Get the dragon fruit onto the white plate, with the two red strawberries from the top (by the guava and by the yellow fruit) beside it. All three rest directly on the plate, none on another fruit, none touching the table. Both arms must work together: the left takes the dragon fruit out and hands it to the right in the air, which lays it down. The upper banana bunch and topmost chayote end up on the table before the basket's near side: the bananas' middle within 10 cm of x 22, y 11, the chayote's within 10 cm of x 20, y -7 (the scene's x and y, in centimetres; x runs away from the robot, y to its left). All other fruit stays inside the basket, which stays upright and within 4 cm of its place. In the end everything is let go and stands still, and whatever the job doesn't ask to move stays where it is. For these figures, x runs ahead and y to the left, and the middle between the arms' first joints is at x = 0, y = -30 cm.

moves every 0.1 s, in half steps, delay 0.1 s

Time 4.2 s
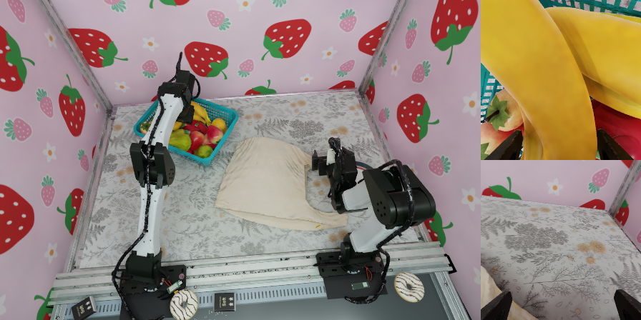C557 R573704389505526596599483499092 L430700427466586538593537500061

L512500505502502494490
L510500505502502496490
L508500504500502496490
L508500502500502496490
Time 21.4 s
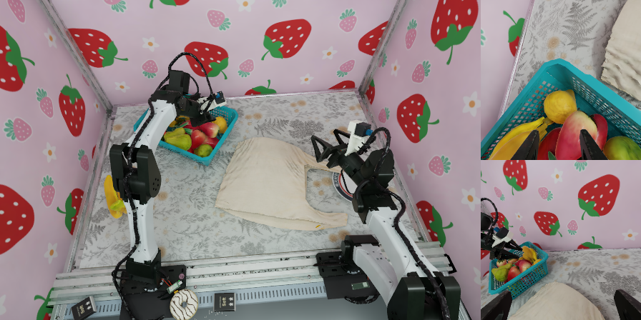C557 R556659373453498588584531545092 L470685418552573544527534410035

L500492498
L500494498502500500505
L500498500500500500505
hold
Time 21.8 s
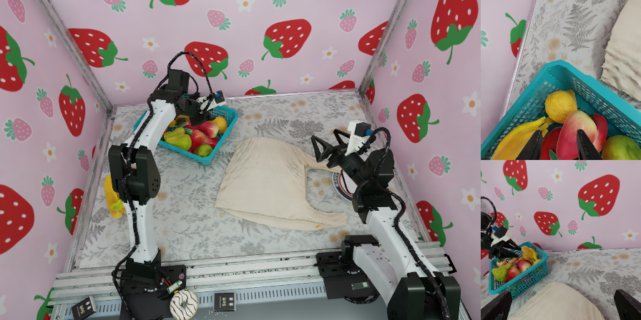C557 R556659373453498588584531545092 L470683417553573544527535410028

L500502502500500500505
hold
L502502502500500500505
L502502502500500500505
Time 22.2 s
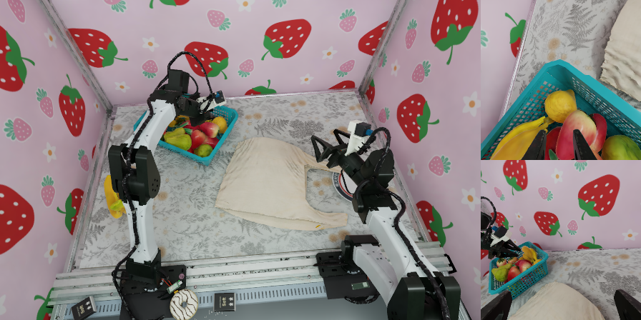C557 R556659373453498588584531545092 L470683417553573544527535410023

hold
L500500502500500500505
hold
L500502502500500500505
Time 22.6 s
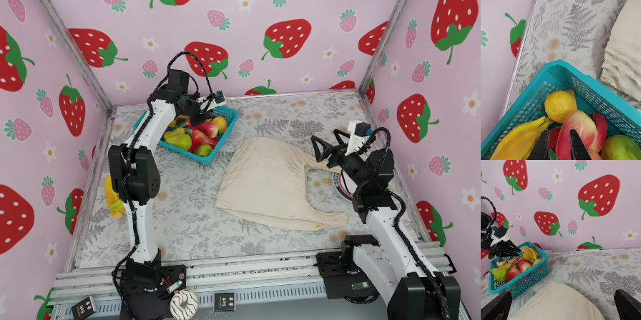C557 R556659373453498588584531545092 L470683417553573544527535410016

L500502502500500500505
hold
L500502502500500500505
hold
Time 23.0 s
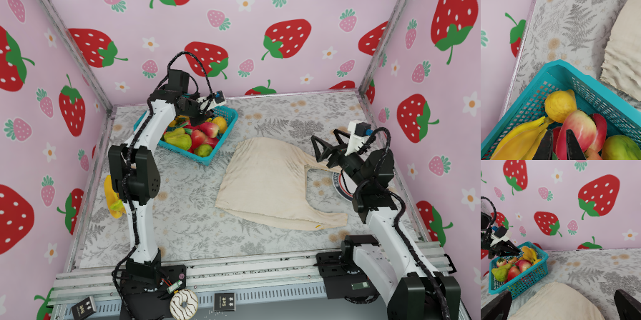C557 R556659373453498588584531545092 L470683417553573544527535410010

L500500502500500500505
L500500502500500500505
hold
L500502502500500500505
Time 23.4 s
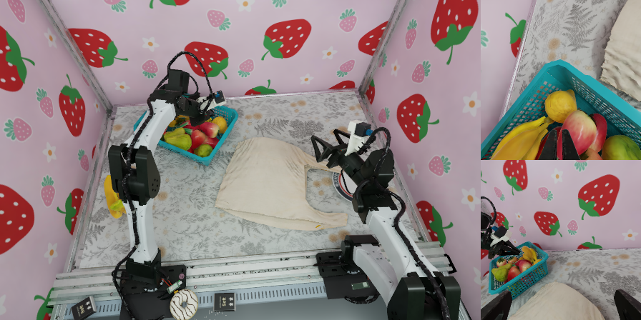C557 R556659373453498588584531545092 L470683417553573544527535410003

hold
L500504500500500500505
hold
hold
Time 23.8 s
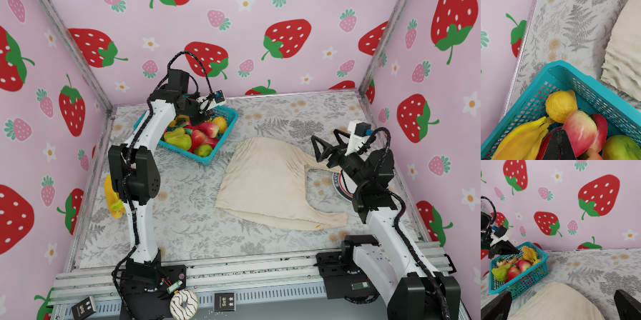C557 R556659373453498588584531545092 L470683417553573544527535410000

L500508498501504512540
L498512494505510522540
L497518488505520544540
L493528482504530560533
L498540474501540576525
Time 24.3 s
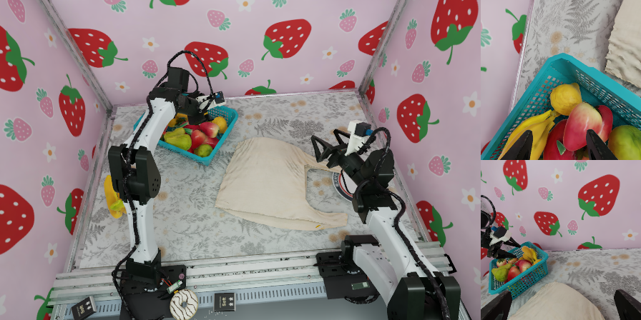C557 R556659373453498588584531545092 L468682418544577546516543411064

L494552464495548586508
L486558459489550585500
L478556459485548581500
L474550458482540567500
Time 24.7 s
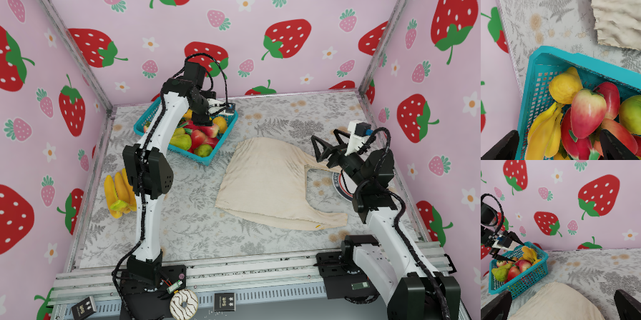C557 R556659373453498588584531545092 L470685416523589540479545413072

L476542460483532553500
L480534465484522535500
L486528469485512523500
L493522478489508515500
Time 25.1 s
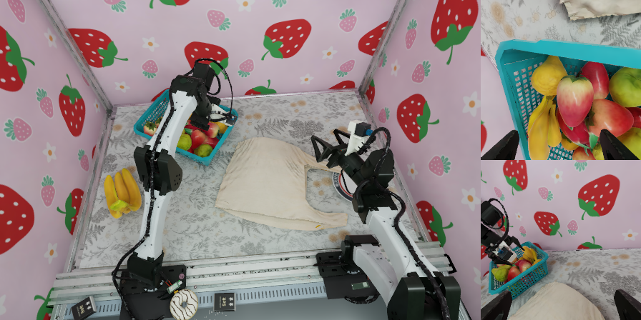C557 R556659373453498588584531545092 L468688413510593535460536416072

L499520484491504509500
L501522484492504508500
L503522484490504505500
L505522484492502506500
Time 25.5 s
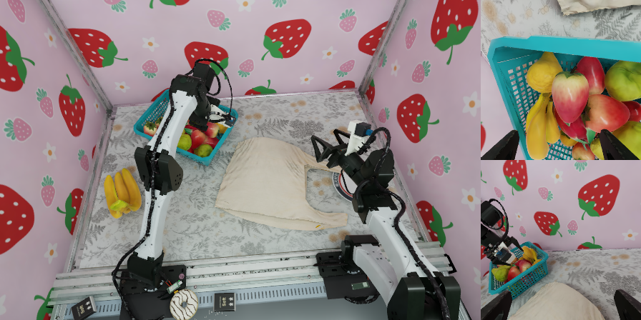C557 R556659373453498588584531545092 L467688413508594534459534416072

L503518488494502504500
L502510494
L500496502
L500486506
